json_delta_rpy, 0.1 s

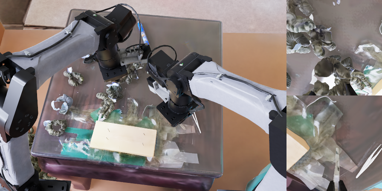R 217 -81 81, -1 0 -100, 67 -74 0, 6. L 340 99 94, 10 -9 -99, -93 -37 -6, 33. Camera -88 -7 843, 44 3 -90, 5 -100 0

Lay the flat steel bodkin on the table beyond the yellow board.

{"right": {"position": {"x": -0.5, "y": -1.1, "z": 0.9}, "rotation": {"roll": 0.0, "pitch": 0.1, "yaw": 0.3}, "grip": 0.02}, "left": {"position": {"x": 0.1, "y": -0.3, "z": 0.4}, "grip": 0.31}}
